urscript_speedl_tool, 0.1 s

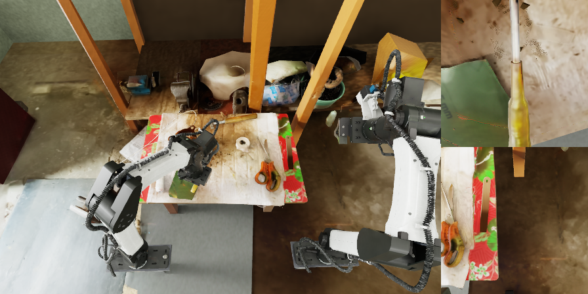R 371 594 399, -1 87 50, 100 1 0, 94. L -99 848 363, 2 100 3, 91 0 -42, 15. Camera 916, -1 86 51, 100 2 0

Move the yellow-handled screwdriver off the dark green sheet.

speedl(in_tool([0.000, 0.000, 0.000, 0.00, 0.00, 0.00]), a=5) # right
rq_move(0) # right
speedl(in_tool([0.035, 0.075, 0.059, -0.08, 0.01, -0.02]), a=5) # left
rq_move(229) # left
